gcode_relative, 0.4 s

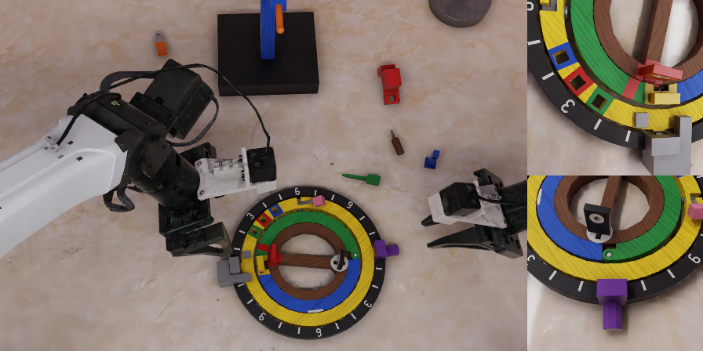R 238 -223 73, -9 76 -64, 99 12 0, 28. L 251 55 85, -12 -44 -89, -97 -12 19, 80. Camera -6 -1 845, 39 0 -92, 0 -100 0

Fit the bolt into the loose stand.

T1 G91 G1 X0.0 Y0.0 Z0.0 A0.0 B0.0 C0.0 S28.1
T2 G91 G1 X4.1 Y-26.5 Z-1.2 A11.8 B-0.5 C10.7 S80.7
